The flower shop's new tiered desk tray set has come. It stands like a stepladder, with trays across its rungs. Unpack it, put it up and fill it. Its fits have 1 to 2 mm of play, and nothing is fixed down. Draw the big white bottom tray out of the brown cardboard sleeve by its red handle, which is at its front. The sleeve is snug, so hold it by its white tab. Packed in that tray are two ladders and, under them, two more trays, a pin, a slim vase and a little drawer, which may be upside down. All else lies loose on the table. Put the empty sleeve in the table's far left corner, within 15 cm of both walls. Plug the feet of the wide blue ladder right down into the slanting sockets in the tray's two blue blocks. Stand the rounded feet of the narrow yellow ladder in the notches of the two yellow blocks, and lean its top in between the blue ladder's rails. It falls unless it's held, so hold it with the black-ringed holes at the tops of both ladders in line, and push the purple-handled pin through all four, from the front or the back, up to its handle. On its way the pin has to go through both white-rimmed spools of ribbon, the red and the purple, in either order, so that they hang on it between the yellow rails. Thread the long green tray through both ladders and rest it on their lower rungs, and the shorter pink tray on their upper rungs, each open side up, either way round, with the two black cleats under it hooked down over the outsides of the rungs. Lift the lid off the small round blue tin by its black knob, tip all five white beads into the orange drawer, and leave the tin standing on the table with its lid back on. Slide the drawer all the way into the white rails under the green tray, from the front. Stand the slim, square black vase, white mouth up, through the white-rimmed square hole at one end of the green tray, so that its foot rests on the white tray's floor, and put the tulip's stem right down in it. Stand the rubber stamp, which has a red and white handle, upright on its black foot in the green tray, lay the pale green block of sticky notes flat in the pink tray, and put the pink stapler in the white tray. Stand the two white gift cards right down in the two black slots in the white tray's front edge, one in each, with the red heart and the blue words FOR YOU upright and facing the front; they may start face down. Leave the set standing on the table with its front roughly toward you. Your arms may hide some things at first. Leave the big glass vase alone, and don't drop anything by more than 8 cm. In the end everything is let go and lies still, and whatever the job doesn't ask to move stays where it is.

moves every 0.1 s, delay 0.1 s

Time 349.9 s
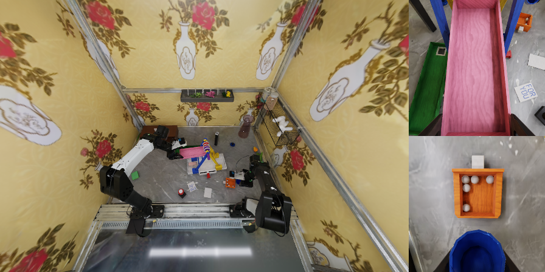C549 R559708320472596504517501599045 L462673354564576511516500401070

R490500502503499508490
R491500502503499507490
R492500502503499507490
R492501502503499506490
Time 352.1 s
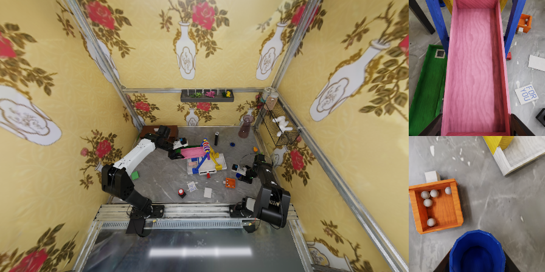C549 R562710334463590524539492592045 L464674355565576510515500401070

R514490550514519506490 L507498504
R512491541511516505490 L506498504
R514491545512517505490 L507498505
R515490549513519506490 L507498506500497501490
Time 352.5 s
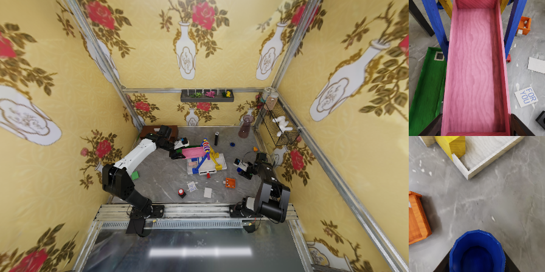C549 R565709344464585538555487582045 L466673355565575509515500401070

R517490556515522507490 L512498507500497501490
R518490559516524508490 L516499507500497501490
R518488560517525508490 L519500507500497501490
R519489560517525508490 L520500508501497501490
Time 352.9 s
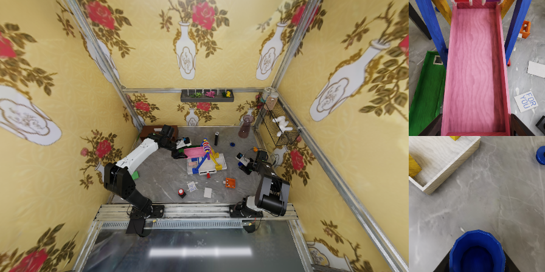C549 R569709356468579552571483569045 L470673355566575509514499401070

R519490558517525509490 L520499509501496501490
R519490558517526508490 L520498509501496501490
R519488558518526507490 L521498509501496501490
R521486559518526506490 L521499509501497501490
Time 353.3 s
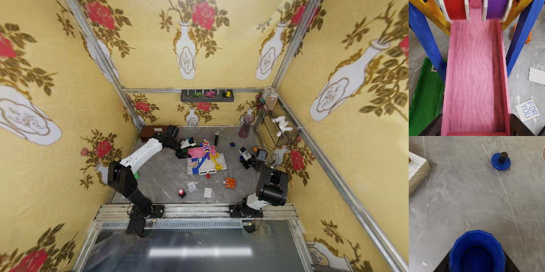C549 R574711371476570567587485546045 L478674356566575509514499401070

R523485558518527506490 L520499508501497501490
R525484558518528506490 L518499508501497501490
R525480560520528506490 L512499507501497501490
R526476563521528505490 L507498506501497501490
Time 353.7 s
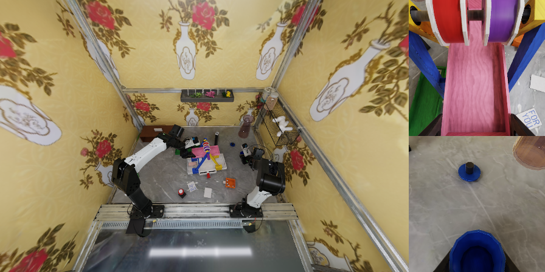C549 R577715380486565575596490527045 L483674357566575508514499401070

R527474563522529505490 L503498506501497501490
R527473561522529505490 L501498505501497501490
R525474558522527505490 L502501506502497501490
R523475554521525505490 L502505506502498501490
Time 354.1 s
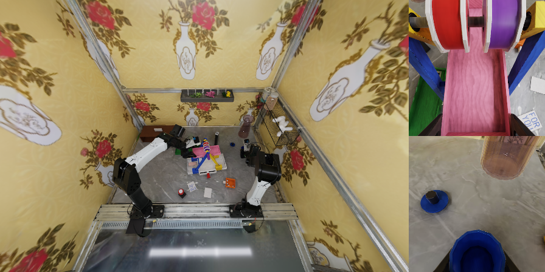C549 R583715396502556583600495501045 L483674357566575509515499401070

R518474541519519503490 L502505505
R515475534517516501490 L500509503
R513477531517514501490 L499514501499498502490
R511485528515511500490 L499514500499498502490
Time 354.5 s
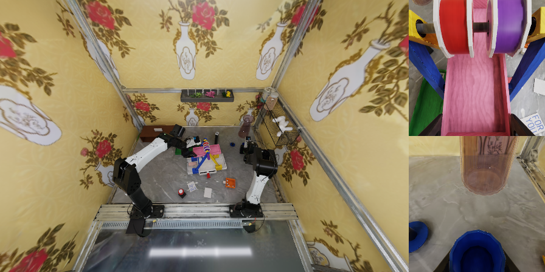C549 R586715403511550586599499488045 L484675358566575510515500401070

R508490522513509499490 L499510500499498502490
R507491517511507499490 L499507501
R506486516511506498490 L499506501
R505487515510505498490 L499506501
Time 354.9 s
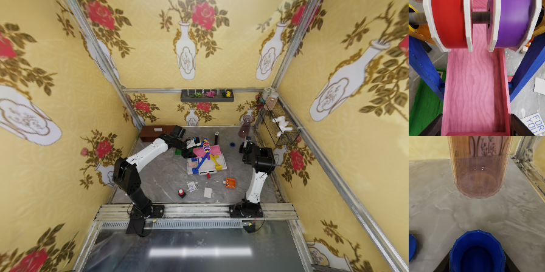C549 R586718405513548587599500485045 L484676358566575510515500401070

R505490513509505498490 L499506501
R504492512508504498490 L499505500
R504495511507504498490 L499504500
R503498510506504499490 L500503500
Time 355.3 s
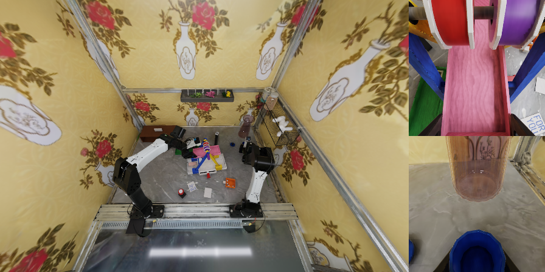C549 R587718406514545588599500485045 L483677358565575511516500401070

R503498509505504499490
R503498508504504499490
R503498507503504499490
R503498507503504499490
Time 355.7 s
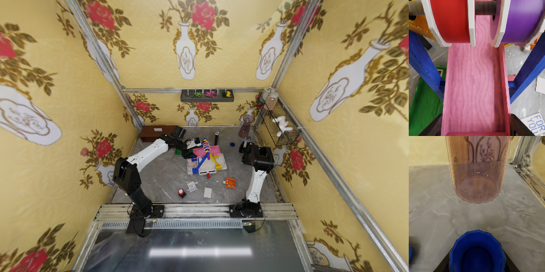C549 R587718406514544589599500485045 L483677358564576511517500401070

R503498507503504499490
R503498506503504499490
R503498505503504499490
R502498503502503499490
R502498502
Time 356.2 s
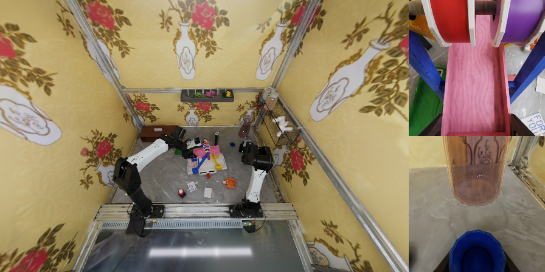C549 R587718408517542589598499482045 L483677358564576511517500401070

R502498501
R501498501
R501498501
R501498501
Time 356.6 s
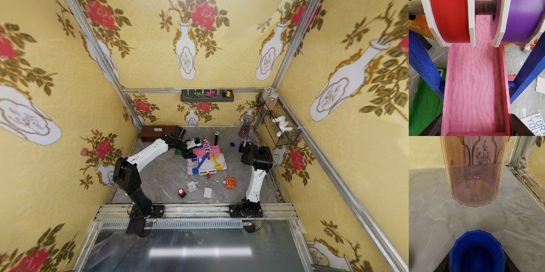C549 R587718408518542589598499481045 L483677358564576511517500401070

R500498501
R500498501
hold
hold
R500498501
hold
hold
hold
R500498500
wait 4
R500498500501499500522 L500500500500500500519
R500498500501499500522 L500500500500500500519
R500498500500499500520 L500500500500500500517
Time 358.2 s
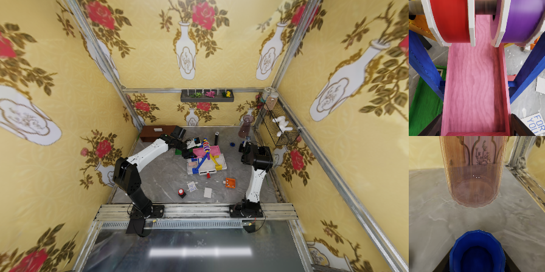C549 R587718408518541589598499481066 L484677358565576511517500401087

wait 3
R498498493 L495493498
R496495487 L490486497498500501500
R494490475 L488477498499500501500
R493484467 L489467500501500500500
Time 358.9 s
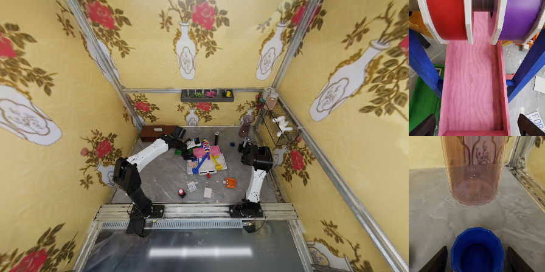C549 R587717403518543589598499481066 L483675357564576510517499401087

R494481469 L491473501
R495482476 L492483499
R497488486 L486495500500503500500
R497493492 L481499504501506500500
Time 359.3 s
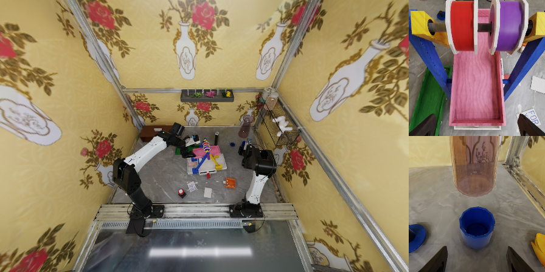C549 R585713396518543589598499481066 L481671358564577510516499401087

R494496494499499501500 L472505512502506500506
R490497493496499501500 L468511518502506500506
R489498491494499501500 L470513518501506500500
R482496494492497501500 L472515519501506501500
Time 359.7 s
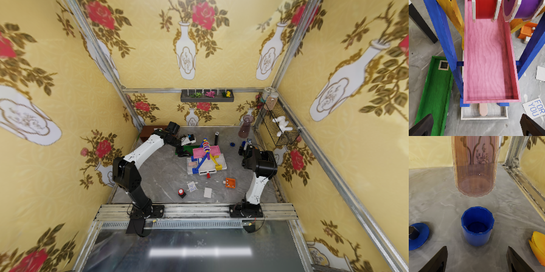C549 R583711396516544589598499483066 L471677364563577508514499401093

R479496496491496501500 L473515520502506501500
R477493499491496501500 L473516522502506500500
R484493500494497501500 L479510515502505500500
R483493505494497500500 L480512515501505500500
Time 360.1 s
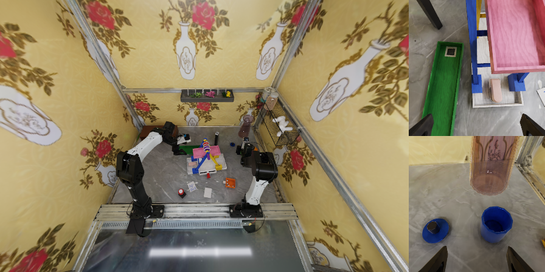C549 R577709396511548587599499488066 L463683371562578507512499401093

R482495509493497501500 L480513516501505500500
R476493515492495501500 L476517521501505500500
R482494510494497500500 L480514515501504500500
R484499510493497500474 L480515515501504500500
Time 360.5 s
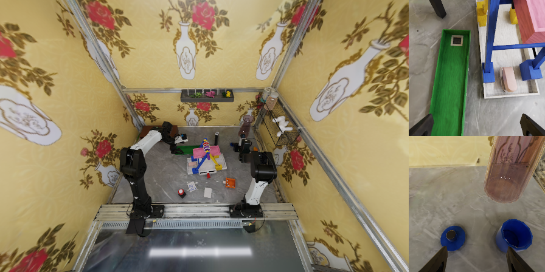C549 R570705402506551586600498494060 L456691377561579505509500400093

R484505510492497501474 L481515516501504499500
R480503517492496501487 L477520521501504499500
R484506512493497501500 L481516515500503499500
R487511508493497501500 L480517515500503500500
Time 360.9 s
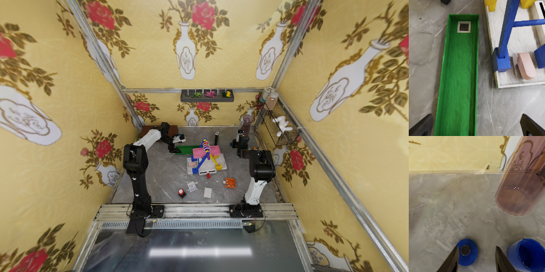C549 R565701408502552585600498498041 L450698383561579505507500400093

R490514505493498501500 L482515516500503500500
R490511508495498501500 L481517519500503500500
R491514506496498501500 L480518517
R494518502496499501500 L482515513
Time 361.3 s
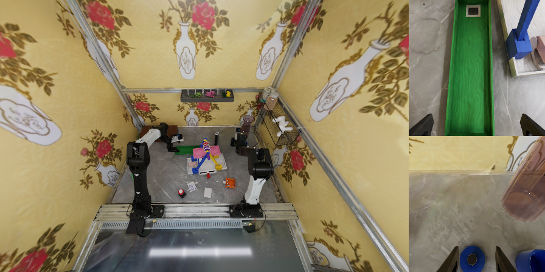C549 R563703410501555584600498500041 L445705390560580505505502400093

R496521499496500501500 L486508508500502499500
R497521499497500501500 L492505502
R497518499 L496504499
R497517498 L497505498
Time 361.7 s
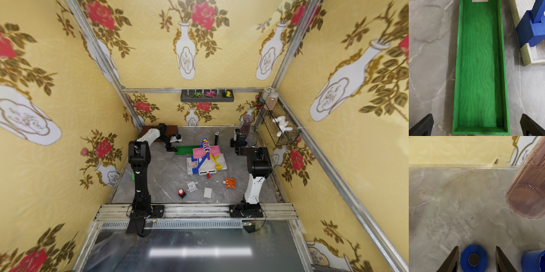C549 R563707411501557582600498500041 L443707392560580505504503400093

R497517497498500501500 L497507498
R497515496 L497509496
R497514496 L497512495497500499500
R497512496 L497513494496500499500
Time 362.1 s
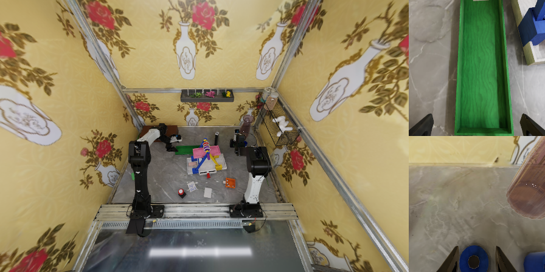C549 R563708411501556583600498500041 L443709392560580505504504400093

R497512496 L497511495496500499500
R497512496 L497508495497500499500
R497512496 L497505495497500499500
R497511496 L497503495497500499500
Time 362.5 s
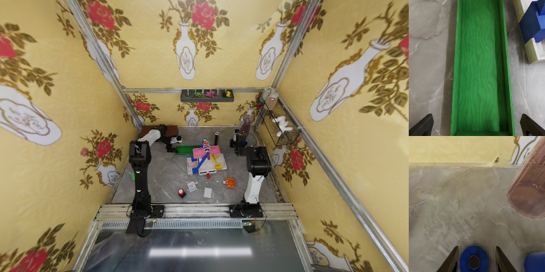C549 R563710410501557582600499500041 L443711392560580505504503400093

R498507497 L497501496
R499502499 L497501496
L497501496
L498501496
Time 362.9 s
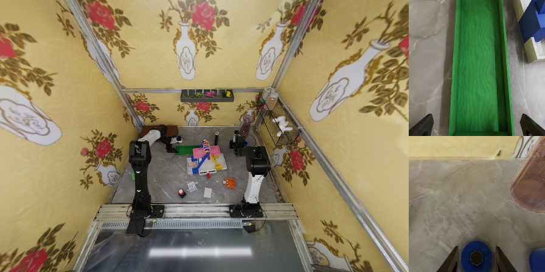C549 R562711410500558581600499500041 L443711392560580504504502400093

L499500497
hold
hold
hold
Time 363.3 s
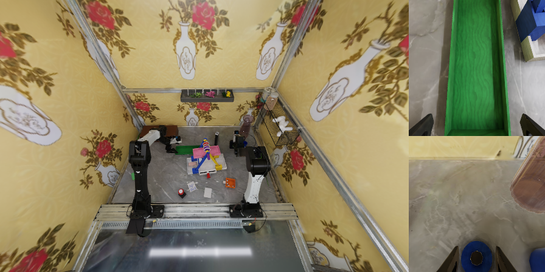C549 R562711410500558581600499500041 L442712391561580503504500400093

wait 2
R500505501 L500507503
R500508501501500499500 L500512504502500500500
R500511502 L500516504
R500509500 L500512504
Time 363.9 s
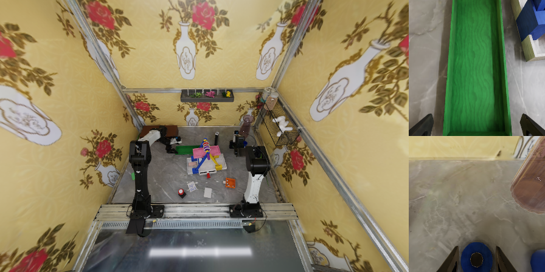C549 R562713410500558582600499500041 L442714391561579503504500400093

R500508500 L500511502
R500507499 L500511501
R500510499 L500512500
R499512498 L500512499500499500500
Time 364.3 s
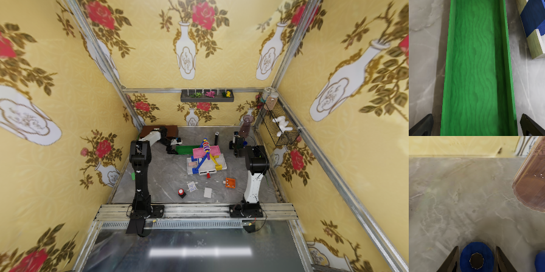C549 R562716410500558582600499500041 L442717391561579503504501400093

R499512498 L500512500
R499510499499499500500 L500512499
R500506500 L500509500
R500503500 L500507500
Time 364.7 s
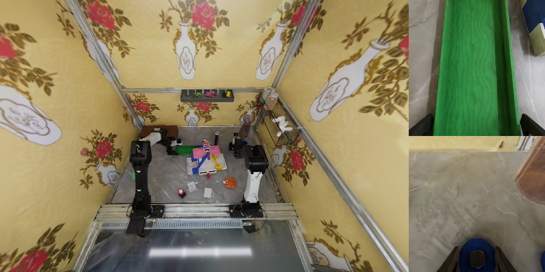C549 R562718410500558581600499500041 L442719391561579503504501400093

L500504501
L500504500
L500504500
L500504499
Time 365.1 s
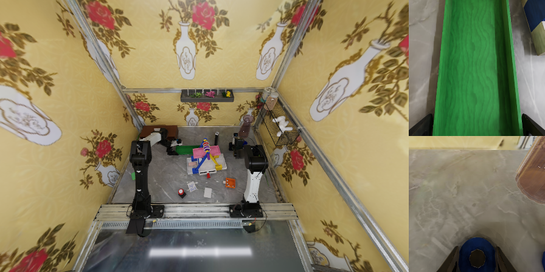C549 R562718410500558581600499500041 L442720391561579504504501400093

L500503499
hold
hold
hold
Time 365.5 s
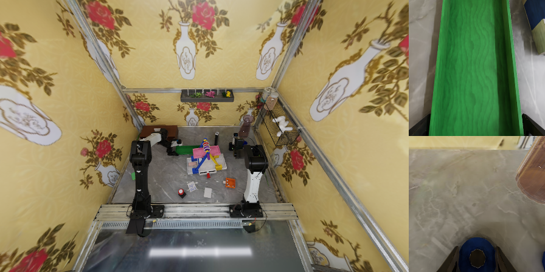C549 R562719410500558581600499500041 L442720391561579504504502400093

hold
hold
hold
R500499500501500500460 L500500500499500501460
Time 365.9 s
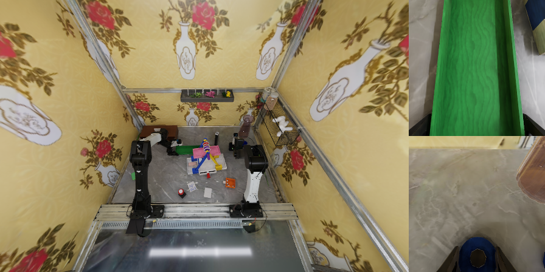C549 R562719409500559581600500500041 L442720391561579504505501400093

R500499500501500499460 L500500500499500501460
R500500500500500499483 L500499500499500501460
R501501499500500500486 L500499500500501501460
R501501499500500500486 L500499500500501501460
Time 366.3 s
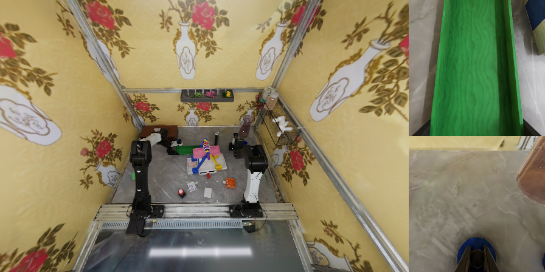C549 R562719410500558581600499500016 L442720391561579504505501400078

R501500500500500500486
R499493499501500500490 L499491499502500500490
R499486498502500500490 L499482499504500500490
R500476497 L500471497505501500490
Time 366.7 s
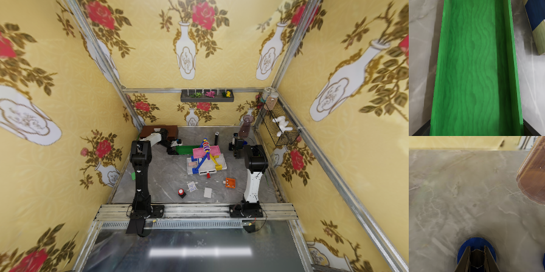C549 R562719410500558581600499501016 L442720391561579503505500400078

R501467496503501500490 L500461496506501500490
R507465495501502500490 L495455493504500499490
R512468493498503500490 L491455491502500497490
R520475488492505501490 L481457487499498496490
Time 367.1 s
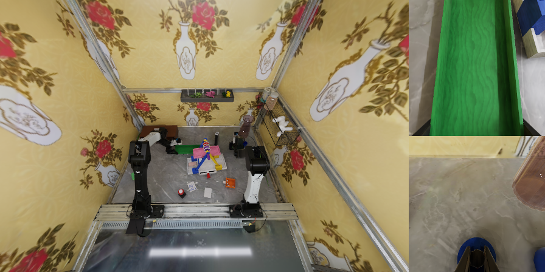C549 R562712409500557582600499500016 L441714388560580502505499400078

R528479486489507501490 L472458485497497494490
R528478488490507501490 L474458486498497494490
R530473490491508501490 L475455485500498493490
R531471490491508501490 L476453483501498492490
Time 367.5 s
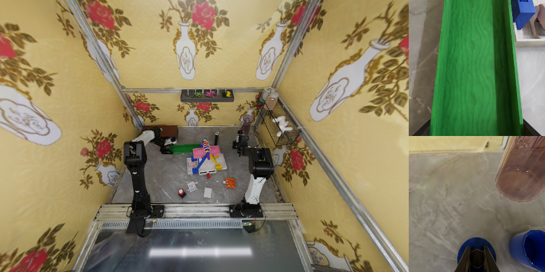C549 R570709405505565576600499494016 L430709384561579500512491401078

R536468490491509501490 L474452481501498492490
R527472491494507501490 L483459486502499493490
R523476492495506501490 L482462484503499493490
R519480492496505501490 L481463480503499494490
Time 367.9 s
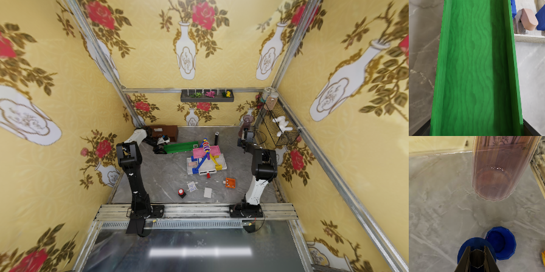C549 R580704404510570570599499486016 L421702380564577500516486402078

R522478494496505500490 L477462476503498494490
R521480497498505500490 L475464470504497495490
R517484499499504500490 L475469464504496496490
R511489499 L482475466504498496490
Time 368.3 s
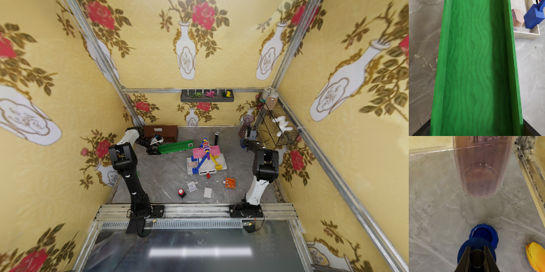C549 R585702403513573567598499482016 L412696373566575502521485403078

R506498498 L488480464506498499490
R505505499499501500490 L492485461508498501490
R503506499 L496488467508499502490
R503506499 L500489470510499504490
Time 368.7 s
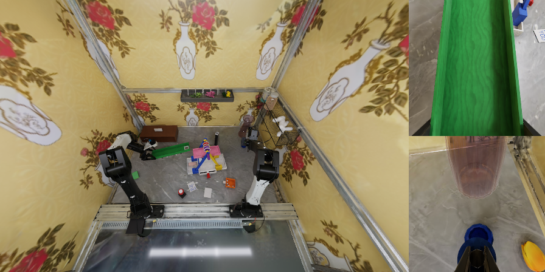C549 R586703403513573567598499482016 L408693360566575505525484405078

R503503498 L504493469510499506490
R503500498 L508498460509498506490
R503500498 L511496463509498507490
R503500498 L511496471509498507490
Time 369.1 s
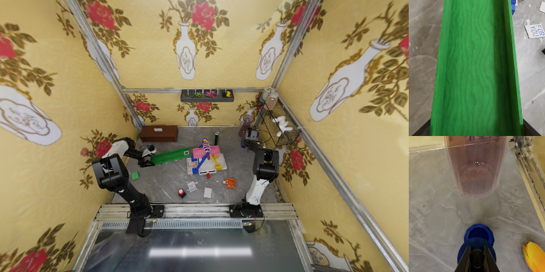C549 R586704403513574567598499482016 L411692346562578511528492404078

R503500498 L512497478508498506490
R503500498 L508498486506498504490
R502499499 L511499491505499503490
L512498494505500502490
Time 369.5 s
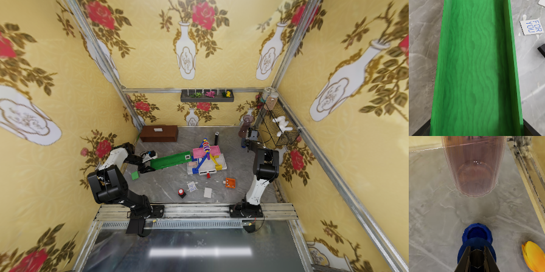C549 R587704403513574566598499481016 L414692341559579515530496405078

L514498494505500502490
L510497497505500501490
L509496499504500501490
L509497501504501501490
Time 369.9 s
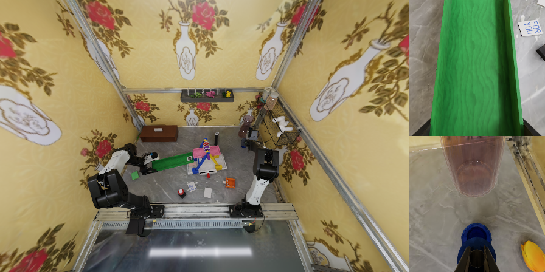C549 R587704403513574566598499481016 L417693340558580516529497404078

L511497501503502501490
L511497501503502501490
L510497501504502500490
L508496501504501500490
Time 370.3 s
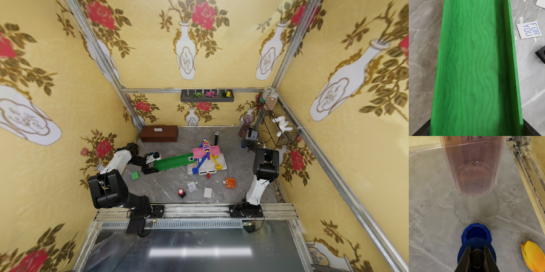C549 R587704403513574566598499481015 L419693340558580514527497404078

L505496501504500500490
L504496500504500500490
L503496500504500500490
L503496499504501500490
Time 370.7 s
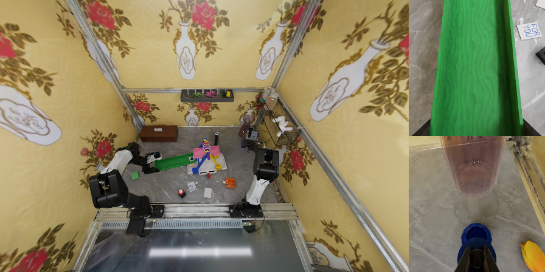C549 R587704403513574566598499481015 L420693341558580514527497404078

L503496499504501500490
L503496500503501500490
L502498500
hold
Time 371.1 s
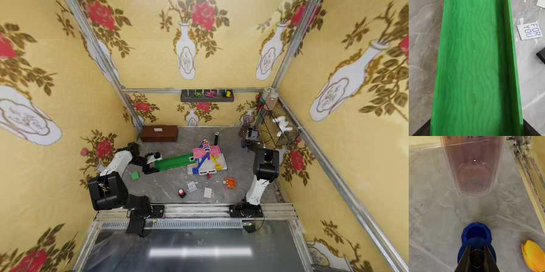C549 R587704403513574566598499481015 L420692340558580516527500404078

hold
hold
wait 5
R501500504 L505499503501499499490
R501501508 L510499506
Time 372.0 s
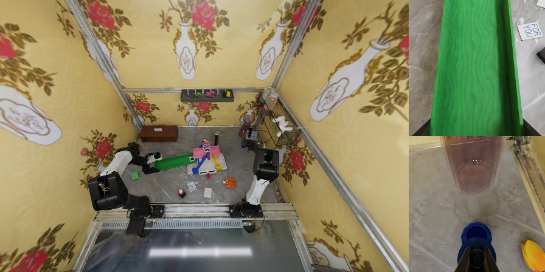C549 R587704403513574566598499481015 L420692341558580516527500404078

R502502512 L515499507
R503506515 L517499508
R502515511 L516500508
R501522506 L516500509500497499490
